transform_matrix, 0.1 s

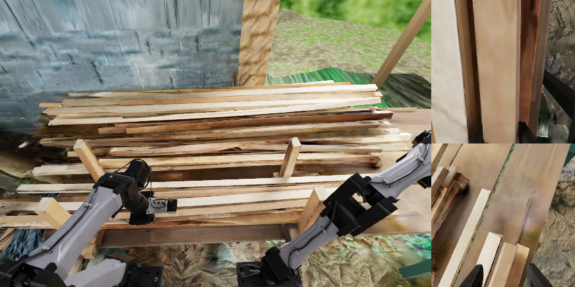R 213 -703 246, 21 -53 -82, -93 -37 1, 45. L 173 157 106, 7 -18 -98, -100 -1 -6, 30. Camera -122 -49 807, 66 -3 -75, -4 -100 0
right matrix: 0.311 -0.928 0.206 0.213 -0.759 -0.373 -0.534 -0.703 0.572 0.010 -0.820 0.246; gripper: 0.045
left matrix: 0.000 -0.998 0.065 0.173 -0.983 -0.012 -0.183 0.157 0.184 -0.064 -0.981 0.106; gripper: 0.030

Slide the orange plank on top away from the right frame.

right matrix: 0.311 -0.928 0.205 0.213 -0.760 -0.372 -0.533 -0.703 0.571 0.010 -0.821 0.246
left matrix: -0.010 -1.000 0.012 0.166 -0.985 0.008 -0.171 0.157 0.170 -0.014 -0.985 0.100; gripper: 0.019
